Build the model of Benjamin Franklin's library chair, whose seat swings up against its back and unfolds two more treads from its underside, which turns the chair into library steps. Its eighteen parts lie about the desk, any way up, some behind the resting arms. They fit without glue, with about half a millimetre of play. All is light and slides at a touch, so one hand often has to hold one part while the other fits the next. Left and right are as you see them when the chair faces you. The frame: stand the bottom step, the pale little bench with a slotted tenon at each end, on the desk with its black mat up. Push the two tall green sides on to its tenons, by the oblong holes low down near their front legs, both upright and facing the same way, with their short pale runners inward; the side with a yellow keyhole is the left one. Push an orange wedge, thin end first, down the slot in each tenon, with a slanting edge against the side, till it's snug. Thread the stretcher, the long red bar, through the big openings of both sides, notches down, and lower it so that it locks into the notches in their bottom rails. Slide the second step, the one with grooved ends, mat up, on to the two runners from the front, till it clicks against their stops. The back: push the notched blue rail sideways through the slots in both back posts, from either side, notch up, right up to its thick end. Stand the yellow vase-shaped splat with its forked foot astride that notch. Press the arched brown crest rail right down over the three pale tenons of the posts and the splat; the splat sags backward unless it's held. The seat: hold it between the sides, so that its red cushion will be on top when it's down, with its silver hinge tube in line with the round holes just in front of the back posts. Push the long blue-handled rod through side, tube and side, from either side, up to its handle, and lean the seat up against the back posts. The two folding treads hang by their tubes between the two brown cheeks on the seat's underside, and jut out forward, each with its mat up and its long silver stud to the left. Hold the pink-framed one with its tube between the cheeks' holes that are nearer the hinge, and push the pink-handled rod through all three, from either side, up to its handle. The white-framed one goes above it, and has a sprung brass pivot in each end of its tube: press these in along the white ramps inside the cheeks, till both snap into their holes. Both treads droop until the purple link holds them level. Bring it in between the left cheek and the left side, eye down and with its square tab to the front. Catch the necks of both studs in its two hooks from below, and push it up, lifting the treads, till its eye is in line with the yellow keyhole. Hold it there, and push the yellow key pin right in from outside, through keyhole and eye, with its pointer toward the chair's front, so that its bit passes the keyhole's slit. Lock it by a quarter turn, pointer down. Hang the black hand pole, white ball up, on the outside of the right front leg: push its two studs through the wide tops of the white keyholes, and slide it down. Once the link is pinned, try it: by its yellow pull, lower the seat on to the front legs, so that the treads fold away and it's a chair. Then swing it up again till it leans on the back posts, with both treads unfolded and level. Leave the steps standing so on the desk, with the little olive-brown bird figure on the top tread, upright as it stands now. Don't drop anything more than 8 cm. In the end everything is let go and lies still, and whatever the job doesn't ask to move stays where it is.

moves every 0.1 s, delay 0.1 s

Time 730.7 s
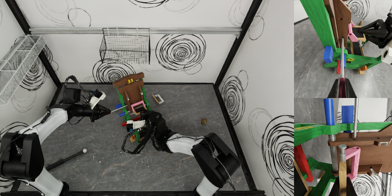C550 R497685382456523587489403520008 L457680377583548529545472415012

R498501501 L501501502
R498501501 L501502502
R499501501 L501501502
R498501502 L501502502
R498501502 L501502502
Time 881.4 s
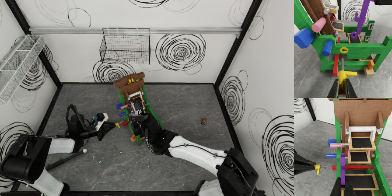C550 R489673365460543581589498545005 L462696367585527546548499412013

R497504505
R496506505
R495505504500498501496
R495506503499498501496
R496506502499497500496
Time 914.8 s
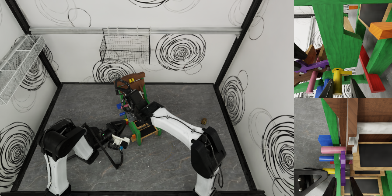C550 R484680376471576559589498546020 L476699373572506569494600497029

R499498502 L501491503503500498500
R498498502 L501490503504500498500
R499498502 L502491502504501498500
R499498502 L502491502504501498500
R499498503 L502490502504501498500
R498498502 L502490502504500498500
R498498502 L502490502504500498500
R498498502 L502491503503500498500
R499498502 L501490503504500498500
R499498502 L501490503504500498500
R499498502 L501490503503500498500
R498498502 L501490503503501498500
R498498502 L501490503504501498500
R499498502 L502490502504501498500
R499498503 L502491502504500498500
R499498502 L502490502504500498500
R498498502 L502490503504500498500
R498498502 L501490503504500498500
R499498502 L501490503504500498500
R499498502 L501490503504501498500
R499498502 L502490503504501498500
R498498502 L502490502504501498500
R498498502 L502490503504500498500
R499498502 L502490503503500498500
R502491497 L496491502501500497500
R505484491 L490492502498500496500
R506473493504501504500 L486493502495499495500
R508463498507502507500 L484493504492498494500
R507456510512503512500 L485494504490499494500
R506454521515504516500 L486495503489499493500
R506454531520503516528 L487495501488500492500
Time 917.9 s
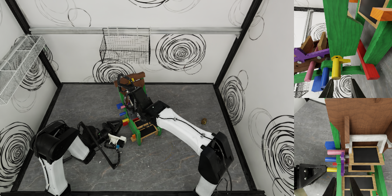C550 R485668376466568565589501546020 L470699373570511571496599489029

R507454538523502515528 L489495500487500490500
R505457538525500511516 L490493498485500488500
R503459537527498508500 L491490497484500486500
R500467533524498505500 L490488495481500482500
R497475531520498503500 L489486493477500479500
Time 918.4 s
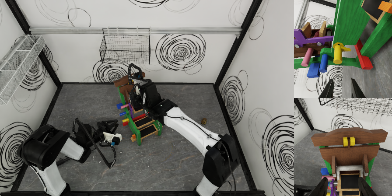C550 R488654388460545580590503544048 L464699373568517571506595471029

R494486526513499502500 L487485489471499474500
R492499523507499500500 L486484485466499470500
R493504518504499500500 L489483481462499466500
R495502513503500500500 L492484477459499465500
R498499510503500501500 L497485474459500465500
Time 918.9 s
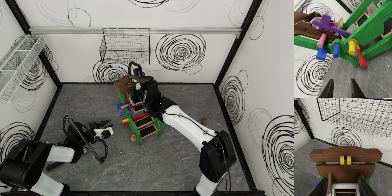C550 R487650395458535584589499545048 L457693368570520568535574442029

R499498509503500501500 L500485473460501466500
R499499508 L501488475463501469500
R499500508 L502490477465501472500
R499500508 L502491480470501476500
R499501508 L502491483474501479500
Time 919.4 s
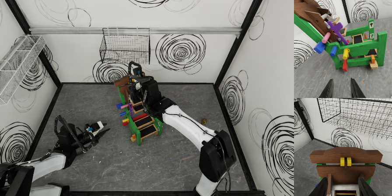C550 R487649395458534584589499545048 L456688359576522561556527421029

R499501508 L502493488480501484500
R499501508 L502493491485501487500
R499501508 L502493495491501491500
R499501508 L501492498496501494500
R499502507 L501491500499501496500
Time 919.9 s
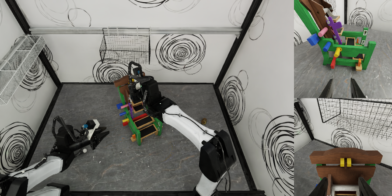C550 R486649395458533584589499545048 L456688354579523557559500419029

R499501505 L501491501501502497500
R499499502 L501490501502502497500
R500498501 L501489502503502497500
L501489502503502497500
L501489502503502497500
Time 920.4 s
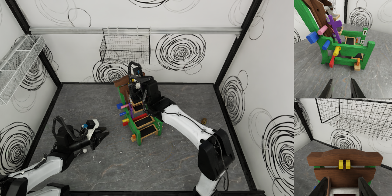C550 R486650397458532585589498545048 L456688354579524557559497419029

L501489502504502498500
L501489502504502498500
L501489502504502498500
L501489502504502498500
L501490502504501498500
L501490502504501498500
L501490502504501498500
L501489503504501498500
L501490503504501498500
L501490503504501498500
L501489503504501498500
L501489503504501498500
L501490503504501498500
L501490503504501498500
L501490502504501498500
L501490502504501498500
L501490502504501498500
L501490503504501498500
L501489503504501498500
L501490503504501499500
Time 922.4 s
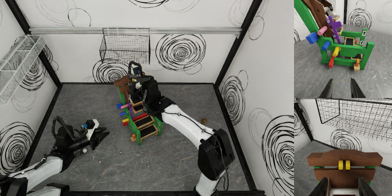C550 R486649397458532585589498545048 L456687354579523556559496419029

L500491503503501499500
L500492503503501499500
L500492503503501499500
L501492503503501499500
L501492503503501499500
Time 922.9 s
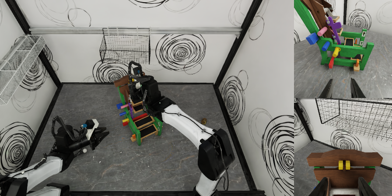C550 R486649397458532585589498545048 L456687354580523556558496419029

L501492503503501499500
L501492503503500499500
L501492503503500499500
L501492503503500499500
L501492503503500499500
L501492503503500500500
L501493503503500500500
L500493503
L500494503
L501494503
L501494503
L500494503
L500494503
L501494503
L501494503
L500494503
L500494503
L501494503
L501494503
L500494503
L500494503
L501494503
L501494503
L500494503
L500494503
L501494503
L501494503
L500494503
L500494503
L500494503
L501494503
L501494503
L500494503
L500494503
L501494503
L501494503
L501494503
L500494503
L500494503
L500494503
L501494503
L501494503
L500495503
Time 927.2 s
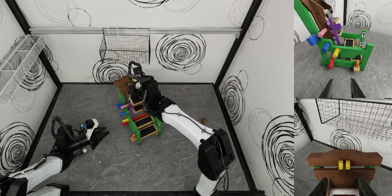C550 R486649397458532585589498545048 L456686354580522556558496419029

L500496502
L500496502
L500496502
L500496502
L500496502
L500497502
L500498501
hold
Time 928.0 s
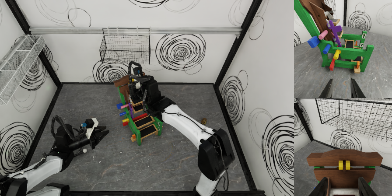C550 R486649397458532585589498545048 L456685355580521557558497419029

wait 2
R499501503
R498502506
R496503509
R496504512500501500500
R495504512
R496502511
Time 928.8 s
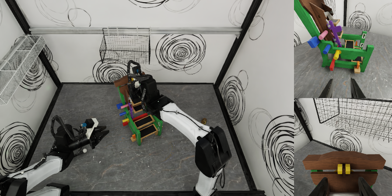C550 R485651400458532585589498545048 L456685355580521557558497419029

R497501508
R497500507
R497500507
R497500507
R497501507
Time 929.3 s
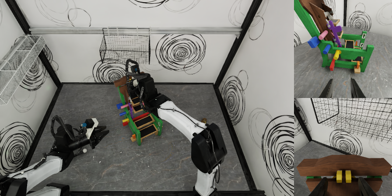C550 R483652403458533585590498545048 L456685355580521557558498419029

R498500506
R499499504
R499499502
hold
hold
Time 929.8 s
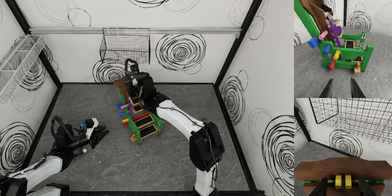C550 R483652405459532585590498544048 L456685355580521557558498419029

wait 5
R500500500500500500469
R500500500500500500469
R500500500500500500483
hold
hold
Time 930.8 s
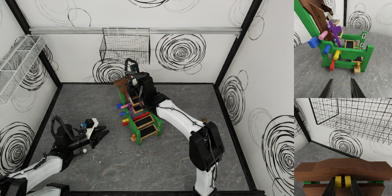C550 R483652405458532585590498544022 L456685355580521557558498419029

hold
R500500500500500500506
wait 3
R505498492498500499500
R509497484497500498500
R513495476496500498500
R517494469495500497500
R519495465495500497500
R518497464495500497500
R518499465496500498500
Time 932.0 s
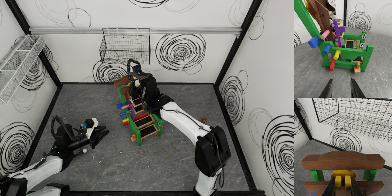C550 R486650399458535584589499545022 L456685355580521557558498419029

R518501465496501498500
R519503466496501498500
R519505467495501497500
R519507467495501497500
R518509467495502497500
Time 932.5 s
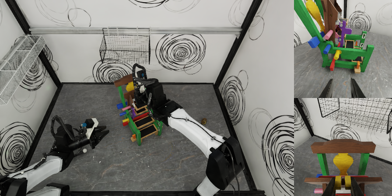C550 R492650389458537583589499546022 L456685355580521557558498419029

R518511467496502497500
R518512467496502498500
R518514468496502498500
R517516469495502498500
R516518470495502498500
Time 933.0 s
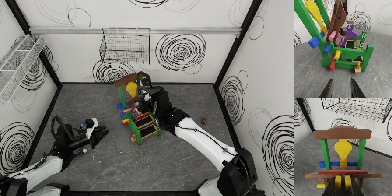C550 R497652379459540582589498546022 L456685355580521557558498419029

R516519471495502498500
R516521471495502498500
R516523472495502498500
R515525473495502498500
R514526474495502498500
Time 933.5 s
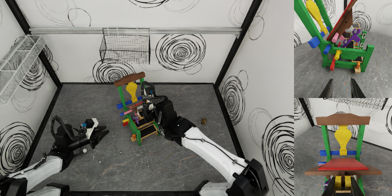C550 R502657370460543581589498546022 L456685355580521557558498419029

R513527475495502498500
R512528476495501498500
R512530478495501498500
R511531480496501499500
R509532482496501499500
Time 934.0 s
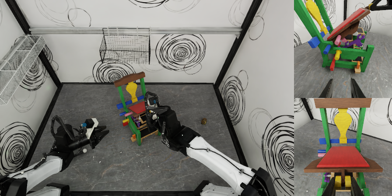C550 R506665362461547579589498546022 L456685355580521557558498419029

R508532483496501499500
R506531485496502499500
R505529487497502500500
R504522490
R504514493500501501500
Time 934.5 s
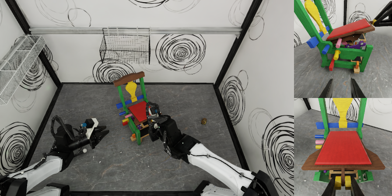C550 R508677357463553576589497546022 L456685355580521557558498419029

R502506496
R502504496502501502500
R502504496
R502504496
R502505496501501502500
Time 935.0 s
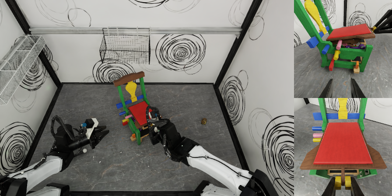C550 R509682356463555575589497546022 L456685355580521557558498419029

R502504496
R502501496
R501500496
R501499497
R501499497
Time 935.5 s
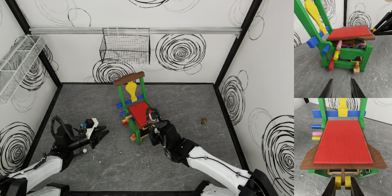C550 R509683355463555575589497546022 L456685355580521557558498419029

R501499497
R501499497
R501499497
R501498497
R501497498
R501498498
R502500498
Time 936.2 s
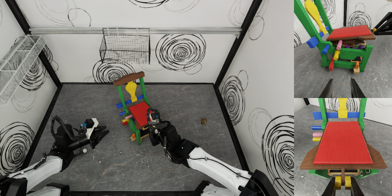C550 R509683355463554576589498545022 L456685355580521557558498419029

R502501497
R502501497
R502501497
R502502497
R502502497
R502501497
R502502498
R502502498
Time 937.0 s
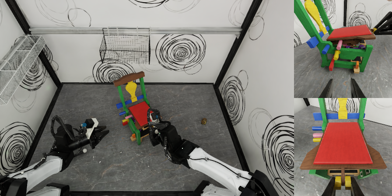C550 R509683355462553576589498545022 L456685355580521557558498419029

R501502498
R501502498
R501502497
R502502498
R502502498
R502502498
R501504498
R500506499
R500509500
R500511500
R500510500
R500511500
R500511500
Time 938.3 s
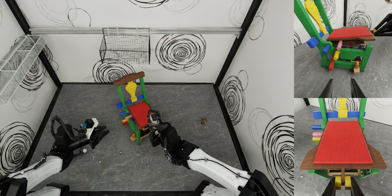C550 R509684355462553576589498545022 L456685355580521557558498419029

R500513500498500499500
R500514500
R499514500
R499514500498500499500
R499514501
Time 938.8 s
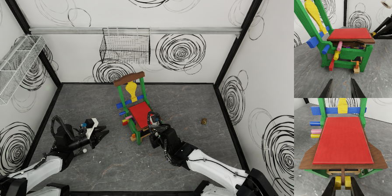C550 R510688354463553576589498545022 L456685355580521557558498419029

R499513501497500499500
R499511501
R499508501
R499506501
R499505501
